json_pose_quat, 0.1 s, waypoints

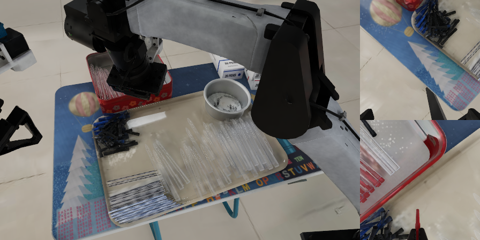R 324 76 90, 28 -12 -95, -34 -94 2, 4. L 184 272 176, 34 -23 -91, -58 -82 -1, 94. Camera -72 42 491, 63 -7 -78, -7 -100 4
{"right": {"position": [0.324, 0.076, 0.090], "rotation": [0.037, 0.973, -0.171, 0.153], "gripper": 0.004}, "left": {"position": [0.184, 0.272, 0.176], "rotation": [0.061, 0.931, -0.297, 0.201], "gripper": 0.094}}

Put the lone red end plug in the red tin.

{"right": {"position": [0.366, 0.078, 0.140], "rotation": [-0.007, 0.972, -0.059, 0.229], "gripper": 0.000}, "left": {"position": [0.184, 0.271, 0.176], "rotation": [0.060, 0.932, -0.297, 0.198]}}
